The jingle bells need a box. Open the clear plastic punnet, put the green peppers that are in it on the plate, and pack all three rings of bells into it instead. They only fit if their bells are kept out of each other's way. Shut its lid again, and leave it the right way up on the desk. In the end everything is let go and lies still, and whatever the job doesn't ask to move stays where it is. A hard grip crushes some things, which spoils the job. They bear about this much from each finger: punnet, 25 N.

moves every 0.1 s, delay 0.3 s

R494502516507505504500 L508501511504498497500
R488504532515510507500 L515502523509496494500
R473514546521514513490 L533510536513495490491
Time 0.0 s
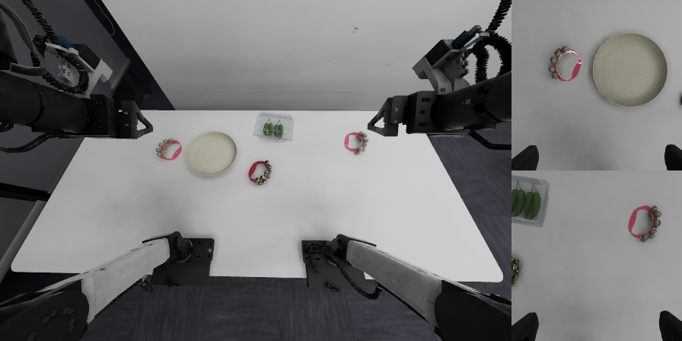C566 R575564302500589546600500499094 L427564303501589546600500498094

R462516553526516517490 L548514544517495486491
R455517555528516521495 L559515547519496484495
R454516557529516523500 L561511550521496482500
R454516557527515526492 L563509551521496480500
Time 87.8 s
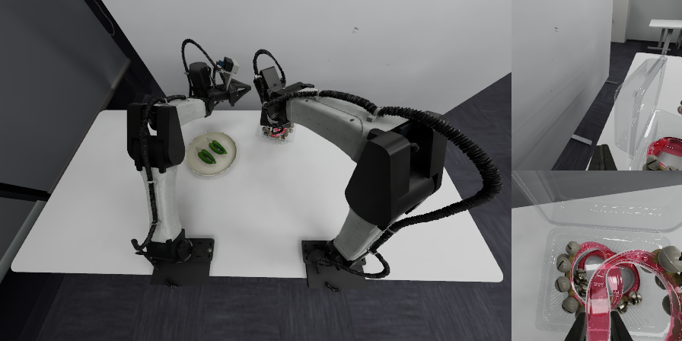C566 R519612351509583556599500483019 L495599382593509535535499406000

R498527505
R500526502
R500524502
R500522502
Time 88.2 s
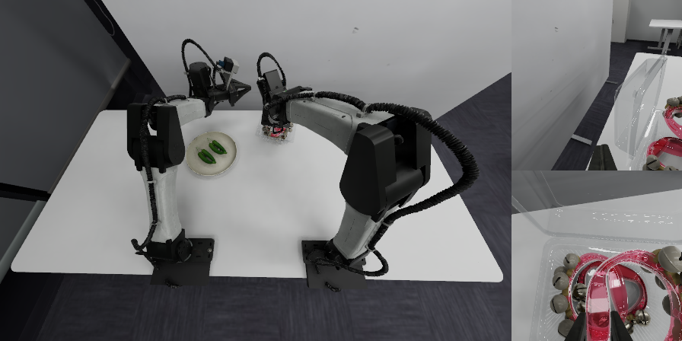C566 R519616354508582557599502484019 L495599382593509535535499406000

R500522502498498500514
R500522502498498500511
R501520501497499500506
R501514500
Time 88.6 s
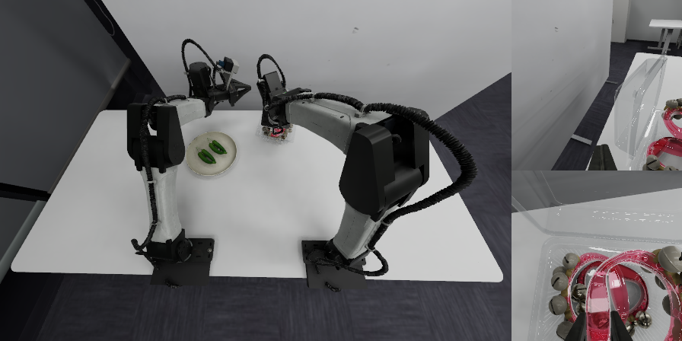C566 R519617354507582557599502484021 L495599382593509535535499406000

R501506500
hold
hold
hold
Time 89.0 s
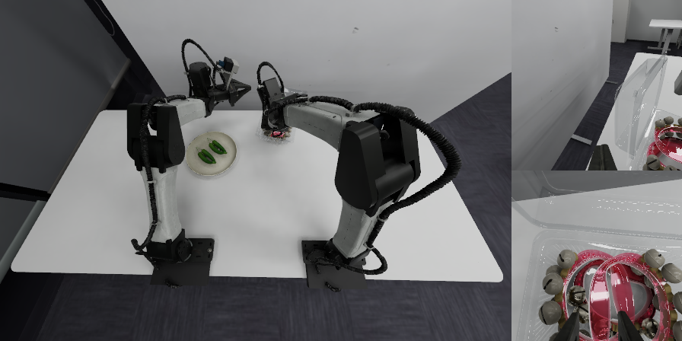C566 R519623355507583555599501485030 L495599382593509535535499406000

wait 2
R503490496498500499500
R505482492497501498500
R503465482
R499447475500500500500
R509438461503500501500
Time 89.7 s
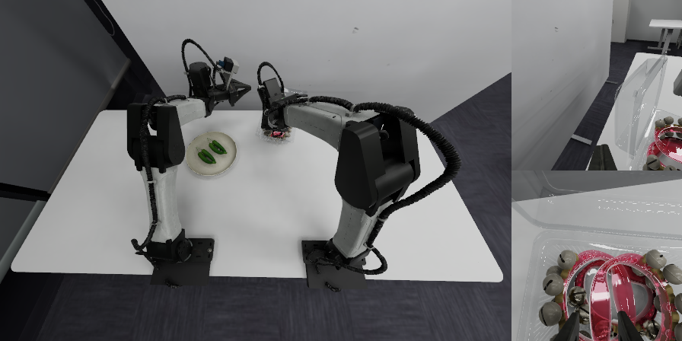C566 R519623354507583555599501486030 L495599382593509535535499406000

R520434450505500502500
R533447436503500501500
R540463432
R538475437
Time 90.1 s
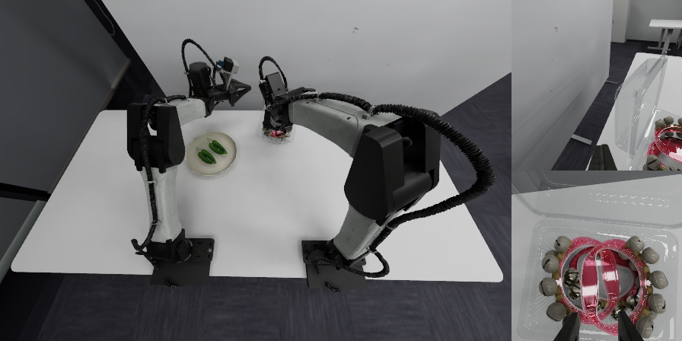C566 R521614348507584553599500486030 L495599382593509535535499406000

R537478444
R528480459
R521483468499500500500
R512489479
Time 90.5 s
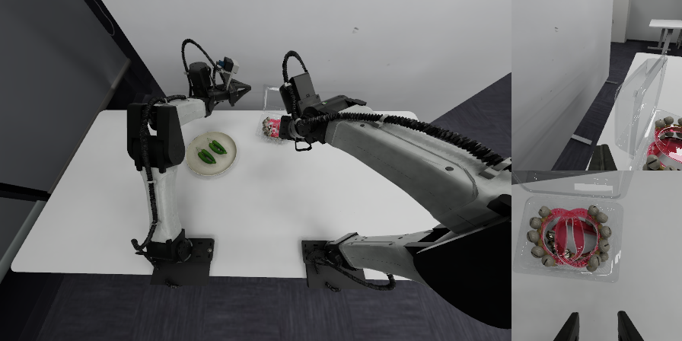C566 R532603329506583556599502486030 L495599382593509535535499406000

R507495485
R505497489
R504496490
R504495490
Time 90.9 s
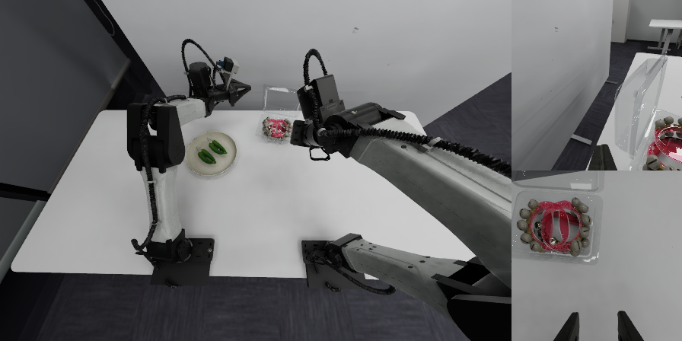C566 R538599321506582557599503485030 L495599382593509535535499406000

R503495491
R503495492
R502496495
R501498497
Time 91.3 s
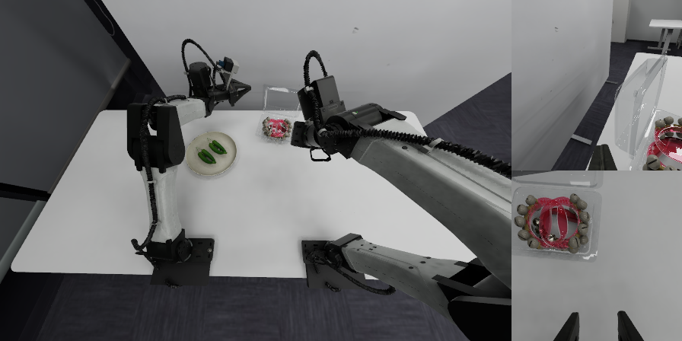C566 R538599320506583556599502485030 L495599382593509535535499406000

hold
hold
hold
hold
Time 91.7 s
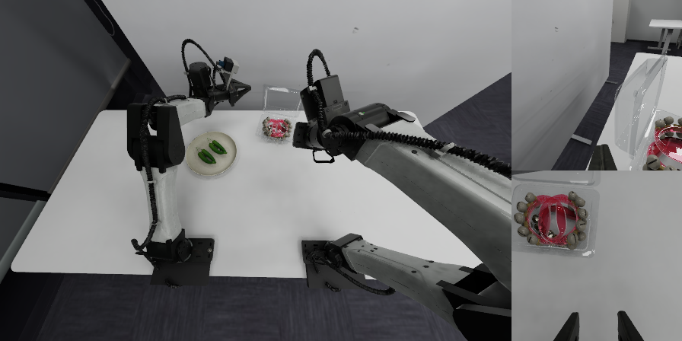C566 R539598319506583555599502485030 L495599382593509535535499406000

L507506507498501501500
L514512515496502501500
L521514523497503501500
L525518525497504501500
L530518520498504501500
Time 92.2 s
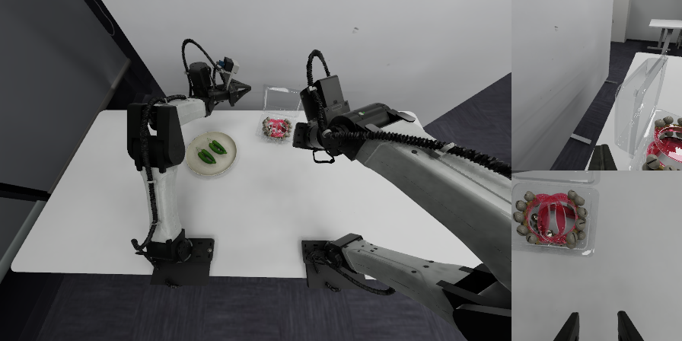C566 R539598319506583555599502485030 L495599383593510534535498406000

L536514516499504500500
L546506504501502500500
L555501496502501500500
L554497486502501499500
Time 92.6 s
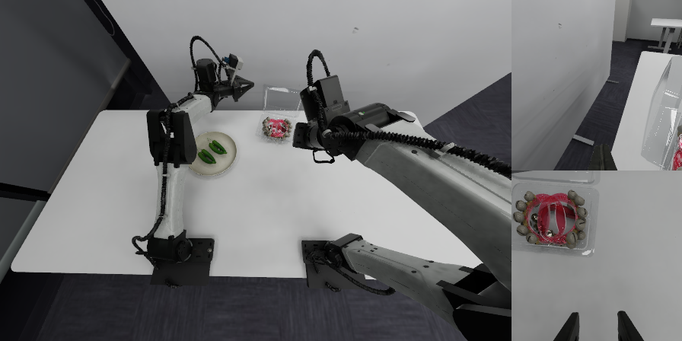C566 R539598319506583555599502485030 L499603393594510534534498406000

L550494482504502499500
L531492478505501499500
L515481477506500499500
L506466473508500499500
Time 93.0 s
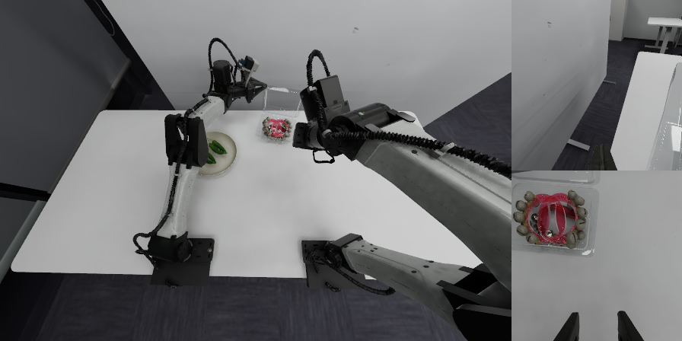C566 R539598319506583555599502485030 L514606391594511531531497405000

L503451473512501500500
L503451466511502504500
L502460460509502509500
L504475451506503515500
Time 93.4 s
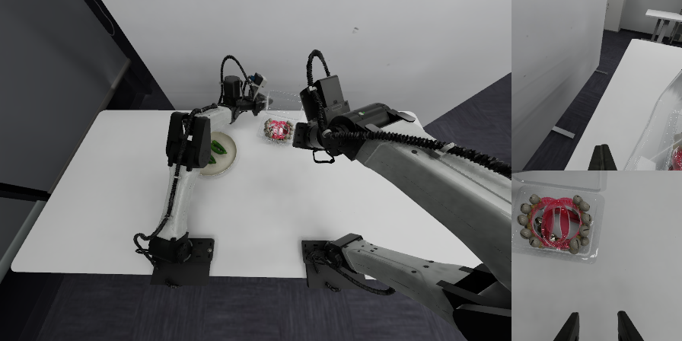C566 R539598319506583555599502485030 L518616382594518530532489406000

L506487445503505520500
L508499445501506522500
L507508447500506522500
L506515454500505521500
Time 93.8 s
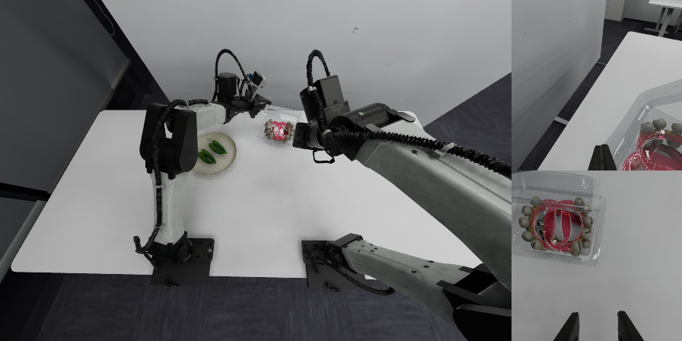C566 R539598319506583555599502485030 L516609371591527531534492406000

L505518461500505519500
L505512471501505515500
L504504479502504511500
L503497485504504507500
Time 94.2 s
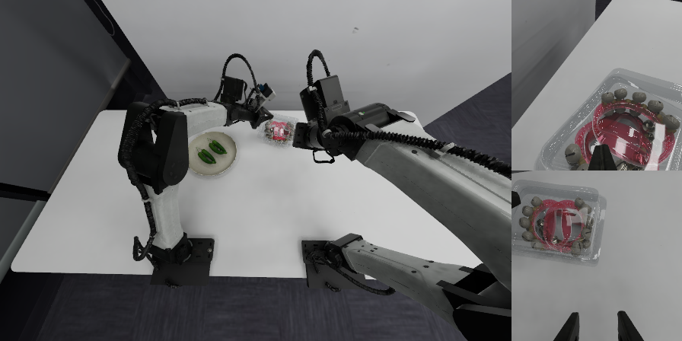C566 R539598319506583555599502485030 L517614356585547525531495405000

L502501486502504506500
L502505485501504505500
L503509484499504504500
L503509484499503504500
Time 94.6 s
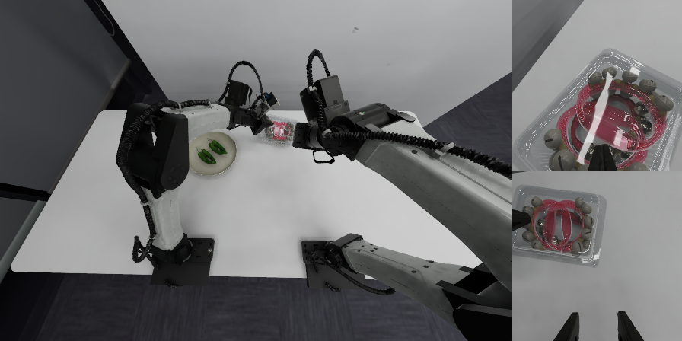C566 R539598319506583555599502485030 L517618352580555524530499405000

L503509485498503504500
L503508486498503504500
L503508486497503504500
L503508486497503504500
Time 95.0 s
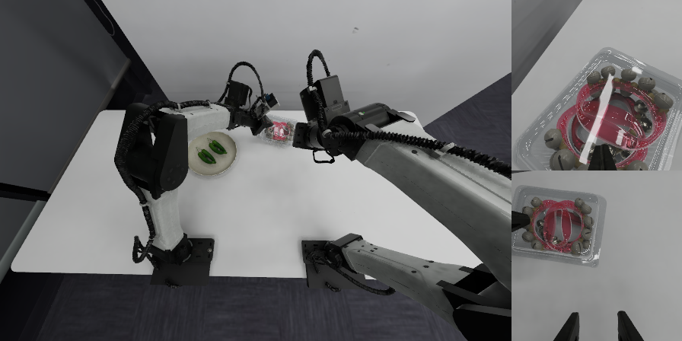C566 R539598319506583555599502485030 L517619351579555525529501404000

L503508486497503504500
L503507487498503503500
L503507488497502502500
L502507490496502502500
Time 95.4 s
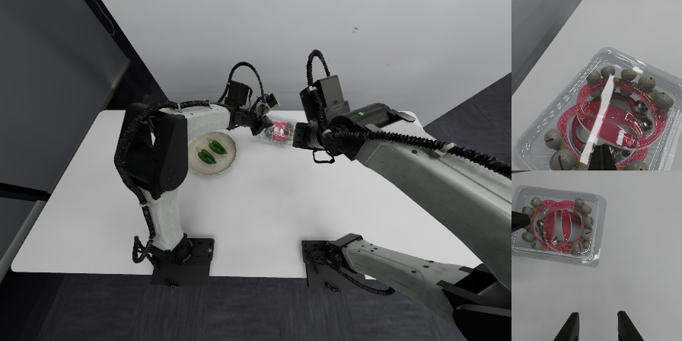C566 R539598319506583555599502485030 L517619351579556525529502404000

L500507493496501501500
L499507495496500501500
L498499492495500502500
L497490490493501502500
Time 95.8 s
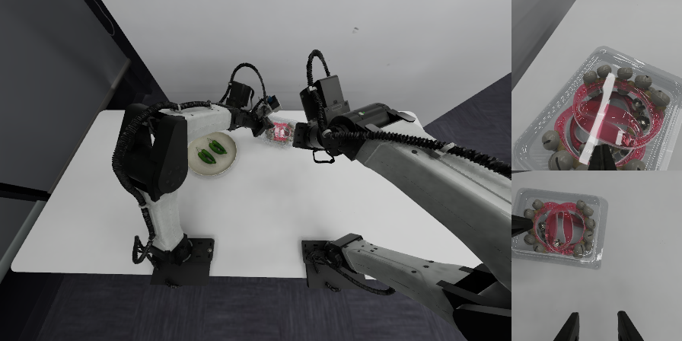C566 R539598319506583555599502485030 L518619349579557524527503404000

L493478488493501502514
L490466491496502501509
L476451493499502499532
L464437496503501497527
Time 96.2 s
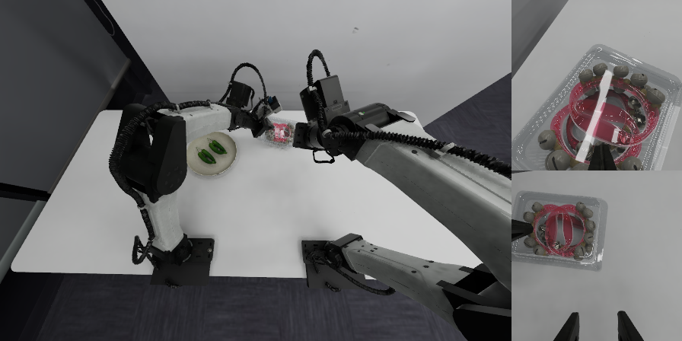C566 R539598319506583555599502485030 L518619347578559521527499404003

L460426502508500494537
L460420508511500491523
L471430511512500491522
L482440513512501491511
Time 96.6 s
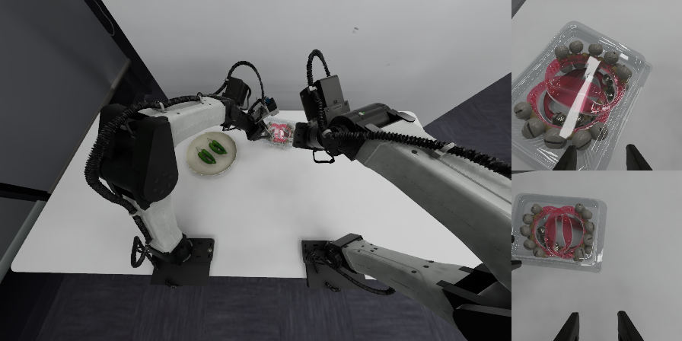C566 R539598319506583555599502485030 L511615339573567512526490404043

L493453513512501491505
L498458514512502491500
L500459515512501491500
L500460516512501491500
